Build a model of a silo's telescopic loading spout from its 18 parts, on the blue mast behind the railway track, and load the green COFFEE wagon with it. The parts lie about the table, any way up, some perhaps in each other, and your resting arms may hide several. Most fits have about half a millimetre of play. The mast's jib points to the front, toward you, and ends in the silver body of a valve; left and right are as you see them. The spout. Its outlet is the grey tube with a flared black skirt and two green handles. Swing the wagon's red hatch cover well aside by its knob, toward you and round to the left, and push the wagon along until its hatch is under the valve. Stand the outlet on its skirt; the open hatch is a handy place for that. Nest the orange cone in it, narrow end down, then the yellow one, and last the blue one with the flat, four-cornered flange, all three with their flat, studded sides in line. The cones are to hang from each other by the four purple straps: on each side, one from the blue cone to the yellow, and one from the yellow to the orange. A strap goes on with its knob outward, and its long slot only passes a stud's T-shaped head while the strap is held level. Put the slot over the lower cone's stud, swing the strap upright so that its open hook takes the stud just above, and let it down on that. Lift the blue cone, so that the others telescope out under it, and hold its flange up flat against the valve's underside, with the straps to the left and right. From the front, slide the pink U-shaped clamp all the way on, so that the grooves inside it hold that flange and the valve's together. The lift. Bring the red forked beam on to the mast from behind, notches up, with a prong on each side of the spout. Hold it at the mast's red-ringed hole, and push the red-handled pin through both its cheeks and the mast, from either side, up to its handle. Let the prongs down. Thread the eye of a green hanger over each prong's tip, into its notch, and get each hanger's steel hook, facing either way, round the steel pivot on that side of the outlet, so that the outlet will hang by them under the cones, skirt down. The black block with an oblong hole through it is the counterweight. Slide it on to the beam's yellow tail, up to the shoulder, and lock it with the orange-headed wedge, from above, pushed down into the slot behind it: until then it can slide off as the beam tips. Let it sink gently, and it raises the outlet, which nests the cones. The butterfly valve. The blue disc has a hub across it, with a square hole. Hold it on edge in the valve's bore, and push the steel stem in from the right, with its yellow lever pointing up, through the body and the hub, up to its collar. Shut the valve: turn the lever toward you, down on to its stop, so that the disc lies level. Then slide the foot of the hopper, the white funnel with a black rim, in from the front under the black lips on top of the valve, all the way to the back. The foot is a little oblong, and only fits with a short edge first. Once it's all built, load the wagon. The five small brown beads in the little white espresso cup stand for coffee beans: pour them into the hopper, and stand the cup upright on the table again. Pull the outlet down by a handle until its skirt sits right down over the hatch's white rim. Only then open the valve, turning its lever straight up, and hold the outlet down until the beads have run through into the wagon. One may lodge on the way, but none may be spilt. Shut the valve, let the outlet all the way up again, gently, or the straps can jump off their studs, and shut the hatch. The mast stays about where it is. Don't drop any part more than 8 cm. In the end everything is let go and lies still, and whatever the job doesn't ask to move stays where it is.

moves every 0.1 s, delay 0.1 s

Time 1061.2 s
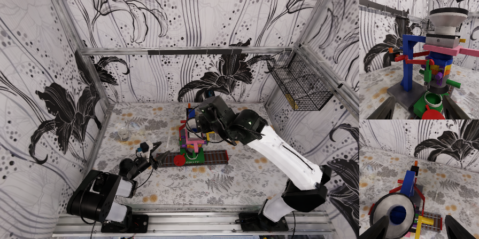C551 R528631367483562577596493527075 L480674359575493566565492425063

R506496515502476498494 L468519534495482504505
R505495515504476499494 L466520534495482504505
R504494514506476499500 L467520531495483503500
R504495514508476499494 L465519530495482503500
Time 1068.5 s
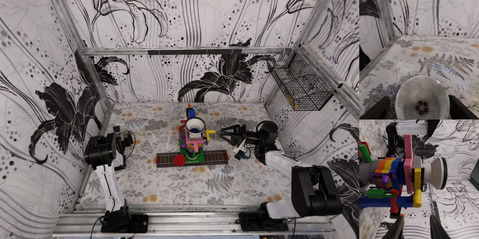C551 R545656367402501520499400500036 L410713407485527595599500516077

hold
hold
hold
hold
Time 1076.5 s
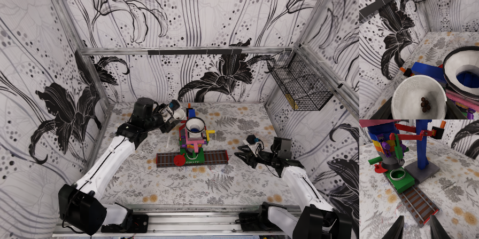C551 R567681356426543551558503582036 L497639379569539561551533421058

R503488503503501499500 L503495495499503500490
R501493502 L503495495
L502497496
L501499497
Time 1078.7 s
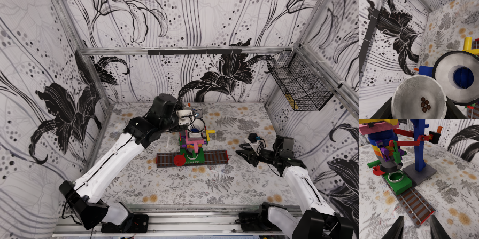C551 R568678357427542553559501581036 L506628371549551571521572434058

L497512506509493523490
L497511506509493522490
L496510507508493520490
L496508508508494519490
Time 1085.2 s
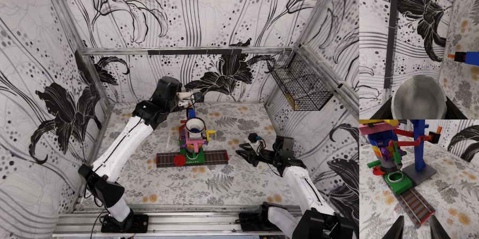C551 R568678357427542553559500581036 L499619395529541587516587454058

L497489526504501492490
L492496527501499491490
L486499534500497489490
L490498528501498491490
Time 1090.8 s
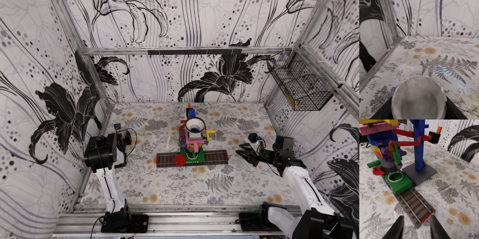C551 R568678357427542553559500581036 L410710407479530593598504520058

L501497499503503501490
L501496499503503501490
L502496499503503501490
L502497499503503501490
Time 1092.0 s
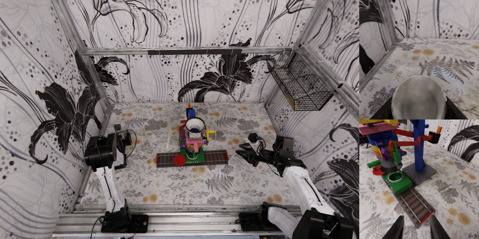C551 R568678357427542553559500581036 L411710407481527595598504518058

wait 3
L500503500
L500506500
L500506500500501500490
L500505500
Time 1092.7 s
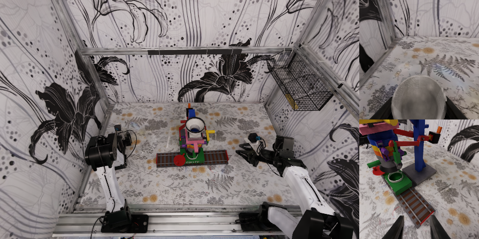C551 R568678357427542553559500581036 L411712406481528594598504518058

L500501501
L500500502
L500500502
hold
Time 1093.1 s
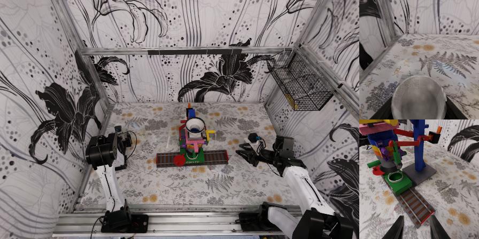C551 R568678357427542553559500581036 L410713406482528594598504518058

hold
hold
hold
hold
hold
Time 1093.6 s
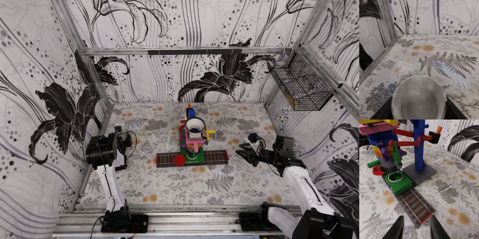C551 R568678357427542553559500581036 L410713406482527595598504518058

hold
L500500501500500500518
L500500501500500500518
L500500501500500500516
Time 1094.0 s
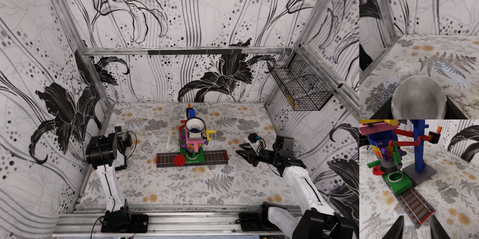C551 R568678357427542553559500581036 L410713406482527595598504518067

hold
L500502499
L501503499
L502500491
L503499483
L503499483
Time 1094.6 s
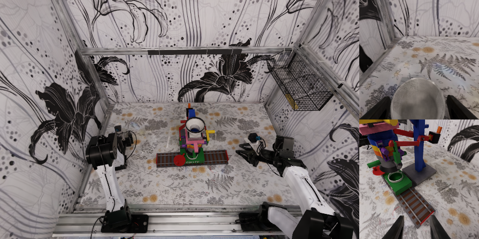C551 R568678357427542553559500581036 L411713406482527595598504517075

L504492483
L503483487503500501500
L502480486504500501500
L502481488504500501500
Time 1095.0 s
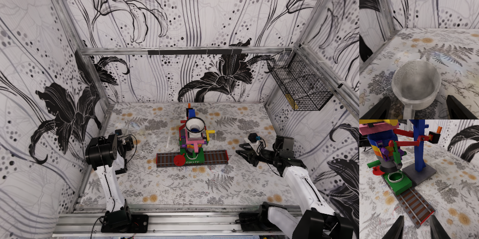C551 R568678357427542553559500581036 L412716401482530594598504517075

L501483490504500501500
L502484490503500501500
L502485490503500501500
L502484490503500500500
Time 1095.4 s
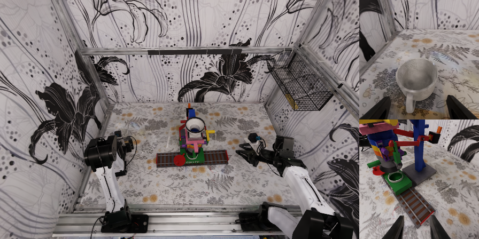C551 R568678357427542553559500581036 L412714397482530594598504517075

L501485492503500500500
L500487495503500500500
L500488497503499500500
L500489498
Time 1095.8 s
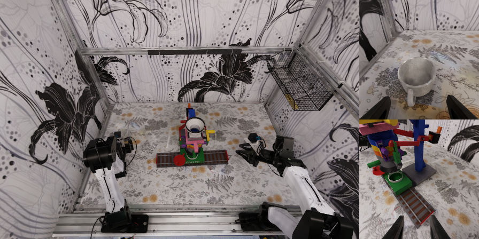C551 R568678357427542553559500581036 L413713396483529594598504517075

L500490497
L500490497
L500491498
L500493500
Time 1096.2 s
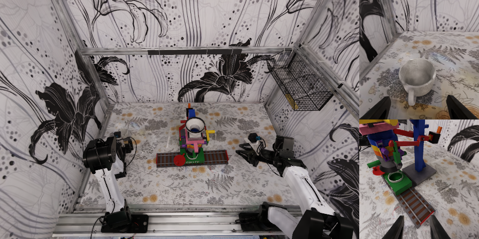C551 R568678357427542553559500581036 L413711395482528594598504517075

L500497500
hold
hold
hold
R496497502507496499500 L512492498497499499500
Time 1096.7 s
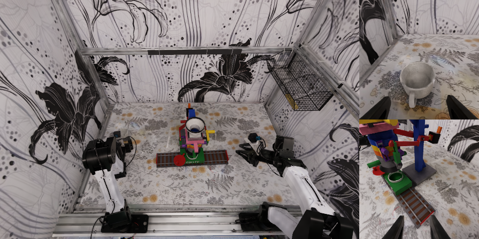C551 R568678357427542553559500581036 L413710395482527595598504517075

R491494504513492498500 L523482495493499498500
R491494504513492499500 L522483495493499498500
R487494503516489499500 L524487490491498498495
R485495502517487498500 L523502483485496497495
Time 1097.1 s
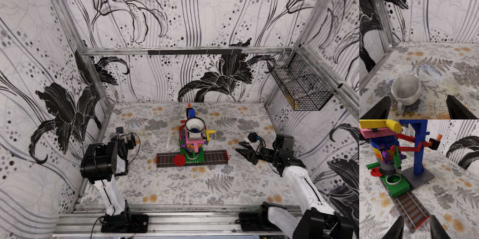C551 R568675359426539554556491582036 L420699396484525596599503515074

R486497501515488498500 L518511480483495498500
R486495501517488498500 L521506478485496498500
R487495501518488498500 L521507474484495499500
R487496500517489498500 L519510472484495499500
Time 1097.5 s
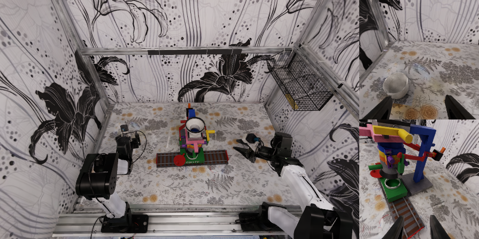C551 R565673361421532553548477585036 L429694391484531594599502516071

R487495501517489497500 L521508470485496499494
R487495501518489497500 L520510467485496499494
R488495501517489497500 L520512464484496500500
R488495501518489497500 L521511463486496500500
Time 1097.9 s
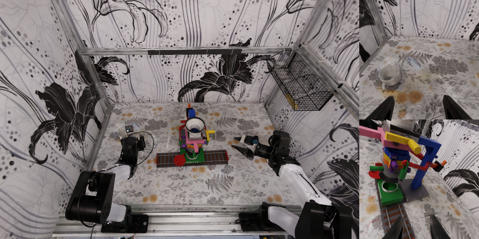C551 R562670362418526550539462584036 L438689384485538591599500516065

R488495500518489497500 L520511462487496500500
R488494500518489497500 L519512461487496500500
R489494500518490497500 L519511462488496499493
R489494500519490497500 L519510463489496498493
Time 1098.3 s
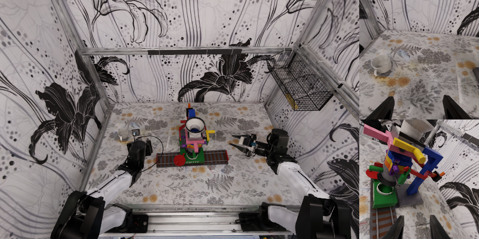C551 R559668364414521547530447579036 L449686374489543590599497513064

R489493500519490497500 L519509465491496498500
R489494500519490497500 L521505468493497496495
R490494500519491496500 L523501471495497495495
R490493500520491496500 L524498475497497493500
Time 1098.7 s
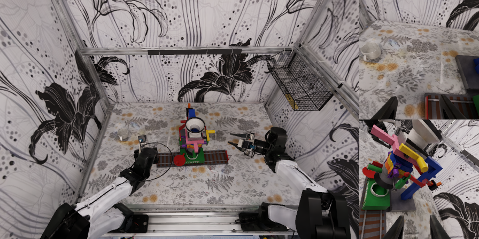C551 R557666365411516543523434571036 L460686364495548588599492510056

R490492500520491496500 L528494480499497491500
R490492500520491497500 L530491484501497489500
R490491501520491497500 L531489486502496488500
R490489501522491497500 L532491489502496486493
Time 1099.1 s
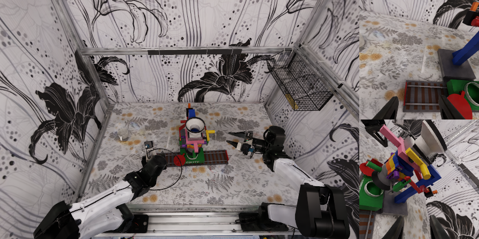C551 R555664366408512539515422560036 L473685356505548588598480506054

R490489501522491496500 L534493491501496485493
R491488501522492496500 L532493493501496486500
R491489500522492496500 L535491495502497484500
R490490500522492497500 L538490496503497482500
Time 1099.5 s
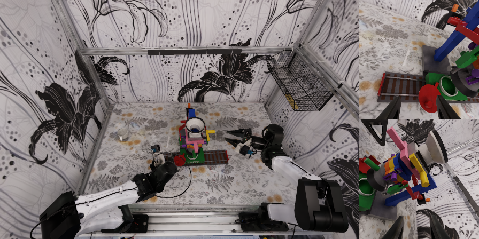C551 R552661366406508534509411546036 L485684351513547587594465504048

R491492500520493497500 L535491497503497483500
R490492500521493497500 L537492497502497483500
R491491500521493497500 L536492498502497483500
R491492500520494497500 L535492498502497483500
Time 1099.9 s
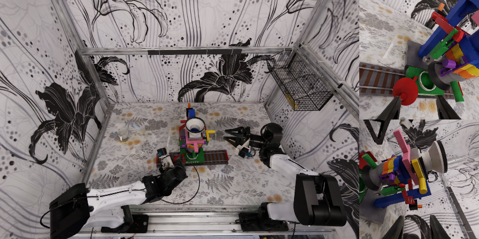C551 R550659367404505529504404529036 L497684349522543587587450503048

R493494500515495498500 L524493500502497488500
R492495500513496498500 L520494500501497489500
R492496500512496498500 L517494500501497491500
R492497500511497499500 L518495499501497492500
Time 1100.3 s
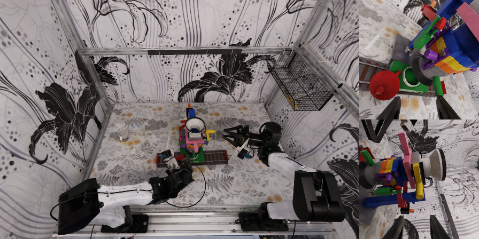C551 R548657367403503525501401515036 L505683347528539588578438503048

R493498501509497499500 L516497499501497494500
R494499501508498499500 L513497500501497496500
R494499501507498499500 L511497501501498497500
R494499501507498499500 L510498501501498497500
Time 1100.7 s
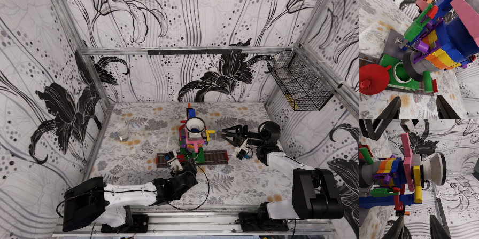C551 R547657366403502523499400507036 L509683346531537588573432503048

R495499501506498499500 L511499500501498497500
R495499501506498499500 L511499500
R496499501504498499500 L508499501
R496500501503499500500 L504498503
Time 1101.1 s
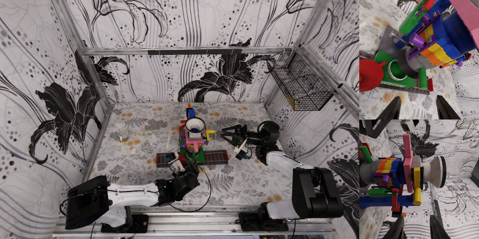C551 R546656366402502521499400502036 L512683345533536587570428503048

R497501501 L502499503
R497502501 L502500503501498502500
R497503501 L502500503501498502500
R498503501 L501501502
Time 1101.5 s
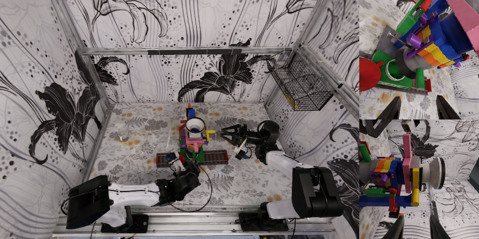C551 R545655366402501520499400499036 L513682345533535588569428503048

R499502501
hold
hold
hold
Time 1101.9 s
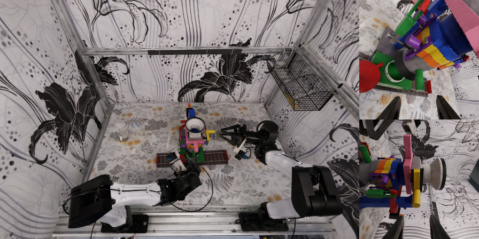C551 R545656366402501520499400499036 L513682346531534589569428504048

R495501501 L502503503499500501500
R490501502 L504505507498500499500
R486501504 L505506509
R486500506 L506505510497500498500
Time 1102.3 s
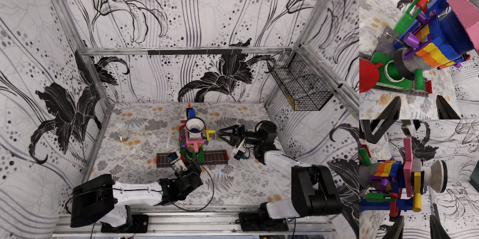C551 R543656366402501518499400500036 L514683346530535589570429504048

R487498508 L506503510498501497500
R488496509501503500500 L507501510498502496500
R493495508501503500500 L505502507498502497500
R495496508501503500500 L506502507499502498500
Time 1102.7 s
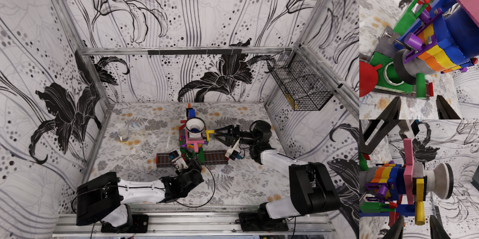C551 R538657366402502517499400501036 L514685349529536589570429506048

R495497507 L507502507499502498500
R496497506 L506501506499502498500
R496497506 L505501507499503498500
R497497506 L506501508500503498500
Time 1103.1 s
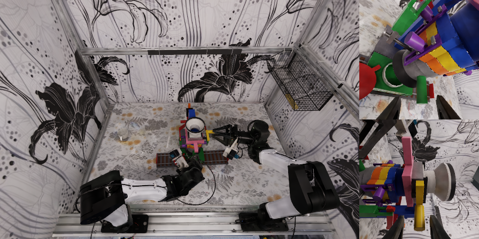C551 R536657367402502518499400501036 L515686351529537588569428507048

R497497506 L506501507500503499500
R497497505 L506501506
R499496505 L505499505500503499500
R499496505 L505499505500503498500
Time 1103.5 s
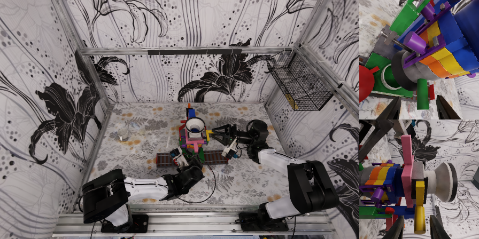C551 R535657367402502519499400501036 L516686352529537588569428507048

R500497504 L504500504
R500497504 L504500502
R500497504 L503500502
R500497504 L503500501
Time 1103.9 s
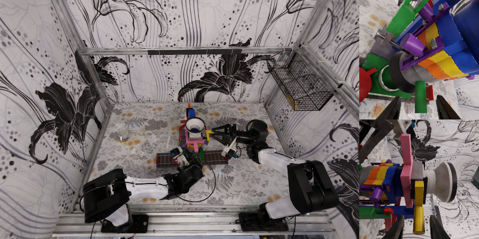C551 R535657368402502519499400501036 L516686353530536588569428506048

R500498503 L503500501
R500499502 L502501501
hold
hold
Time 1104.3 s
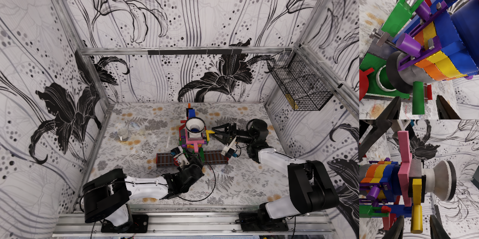C551 R535656368402502520499400501036 L517686354532536588568427505048

hold
L499502500
L498502500
L498502500
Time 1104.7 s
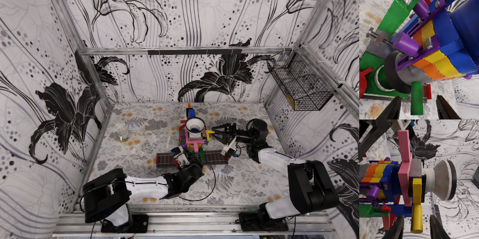C551 R535656369402502520498400500036 L517686354532536588568427505048

L498501500
L498502500
L499502500
R500500500500500500488 L498502500499499501489
R500500500500500500488 L498502500499499502489
R500500500500500500482 L497502500499499502487
R500500500500500500488 L497501500499498502492
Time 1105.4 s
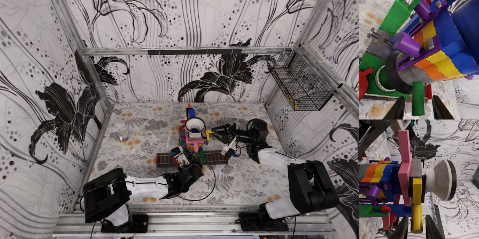C551 R535656369402502520498400500022 L517686354532536587569427505036

R500500500500500500481 L498500501500498502486
R500500500500500500486 L499499501500498501489
R500500500500500500486 L500497501500499500494
R500500500500500500487 L500497501
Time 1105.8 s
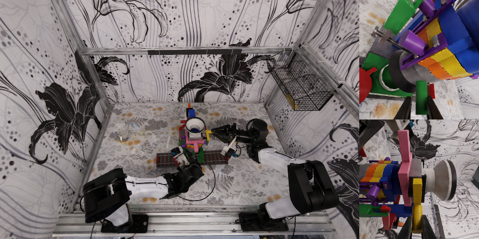C551 R535656369402502520498400500013 L516687353531538587570429506020

L500496501
L500496501
L500497501501499499494
L500497501501499499494
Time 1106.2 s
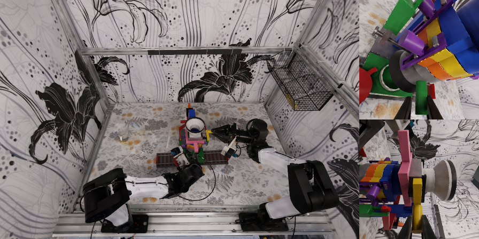C551 R535656369402502520498400500013 L516687354531538587570429506019

L500498501
L500498500
L500498500
L500498500
L500498500500500499485
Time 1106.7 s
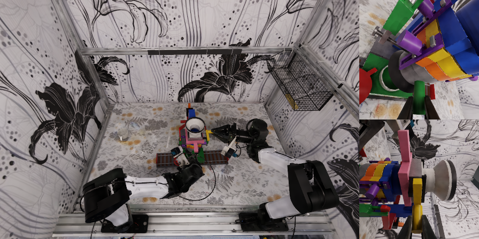C551 R535656369402502520498400500013 L516687354530538587570429506015

L500498500500500499485
L500499500500500500486
L500499500500500500486
L500499501500500500486
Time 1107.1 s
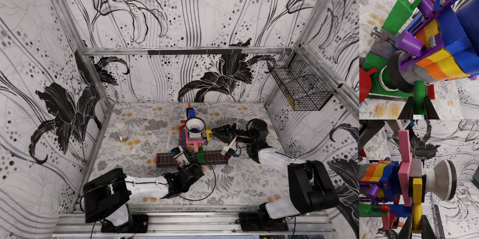C551 R535656369402502520498400500013 L516687354531538587570429506014

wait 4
L500503500
L501506501501500500490
L501509501
L501513501502500500490
L500516500
L499519499502501502490
L499522498
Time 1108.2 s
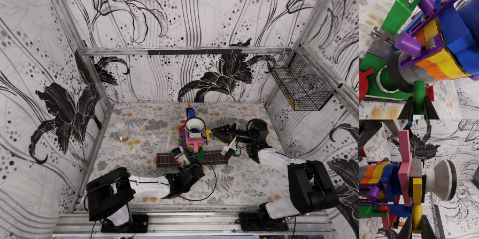C551 R535656369402502520498400500013 L517688355530535589569428505014

L498525498500502503490
L498527497499502503490
L498528496498502503490
L498528496498502503490
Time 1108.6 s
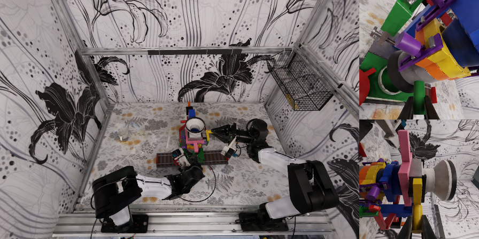C551 R535656369402502520498400500013 L517691355529534589569428505014

L498528495498503502490
L498527494498503502490
L498527494497503503490
L498526494497503504490
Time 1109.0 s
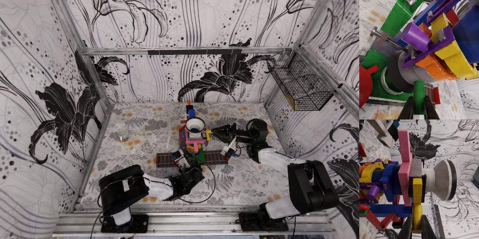C551 R535656369402502520498400500013 L517695356529533590568427505014

L498524493497503503490
L497525493497504503490
L497526492497504504490
L498525493497504504490
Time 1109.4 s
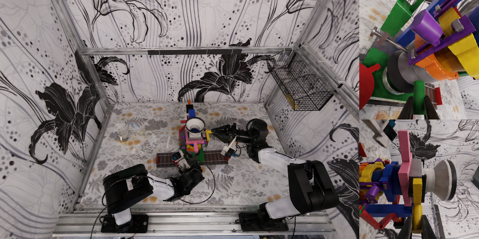C551 R535656369402502520498400500013 L517697356529532590568427505014

L498522494497504504490
L498520493497504504490
L499520491496504505490
L498521490496504505490
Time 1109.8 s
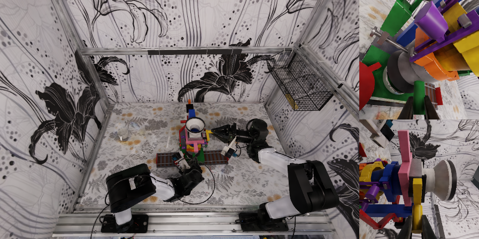C551 R535656369402502520498400500013 L518698356529531591567426504014

L497522489496504505490
L495522491496504505490
L494523493496504505490
L495523494496504505490
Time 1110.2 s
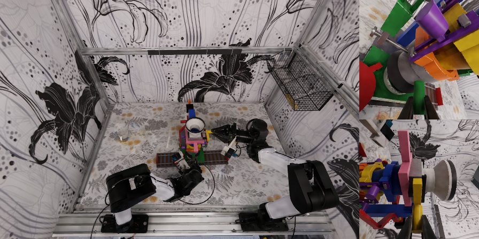C551 R535656369402502520498400500013 L517698356529531591567426504014

L498523493496504506490
L499524492495504506490
L500523491495504506490
L499522490495504505490
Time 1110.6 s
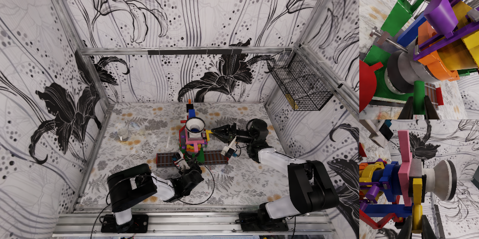C551 R535656369402502520498400500013 L517699356529531591567426504014

L498522489496504505490
L497523491496504505490
L497523493496504505490
L497523493495504506490
